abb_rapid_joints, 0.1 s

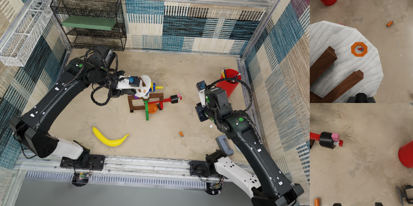R joints 30 46 56 -56 15 -3, 223 -224 244, 69 12 -71, 37 -90 22, 32. L joints -30 79 87 -67 32 64, 236 75 290, 12 -67 -73, -96 10 -26, 12. Camera -184 -28 946, 49 1 -87, 6 -100 2
T_ROB_R: MoveAbsJ [30.0,45.7,56.1,-56.3,14.7,-3.4], vmax, fine, tool0;
T_ROB_R: g_MoveTo 31.7;
T_ROB_L: MoveAbsJ [-29.5,78.6,86.8,-66.6,31.8,64.1], vmax, fine, tool0;
T_ROB_L: g_MoveTo 11.7;

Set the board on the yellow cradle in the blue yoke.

T_ROB_R: MoveAbsJ [29.9,45.6,55.8,-57.1,15.1,-3.5], vmax, fine, tool0;
T_ROB_R: g_MoveTo 32.6;
T_ROB_L: MoveAbsJ [-29.7,77.7,86.8,-66.5,34.0,64.3], vmax, fine, tool0;
T_ROB_L: g_MoveTo 0.0;
